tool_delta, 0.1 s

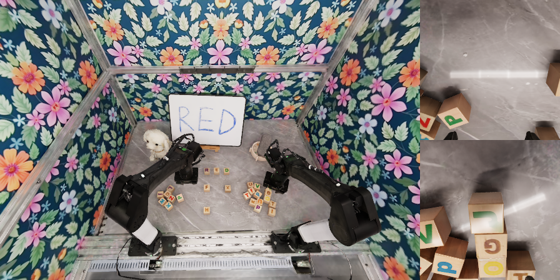R 292 795 324, 0 100 -1, 91 0 -41, 46. L -108 772 347, -1 100 -2, 100 1 1, 49. Camera 875, 0 79 62, 100 0 0

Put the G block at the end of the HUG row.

R502498510500501498493 L500500500500500500501
